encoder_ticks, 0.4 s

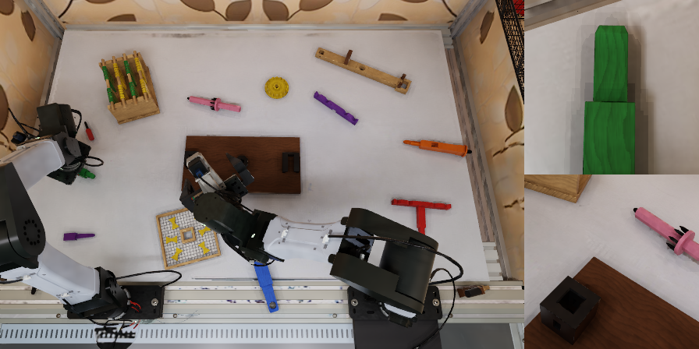R joints 68 111 55 26 38 8, 276 101 106, 83 40 -39, 50 -84 19, 103. L joints 16 103 52 -20 -25 -51, 322 472 19, 17 49 -85, 94 -33 0, 39. Camera 7 -18 856, 33 0 -94, 0 -100 0
2820,3307,2676,2338,2478,2134,103,2227,3223,2642,1823,1758,1471,39

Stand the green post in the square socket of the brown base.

2820,3307,2676,2338,2478,2134,103,2229,3222,2623,1843,1774,1482,38
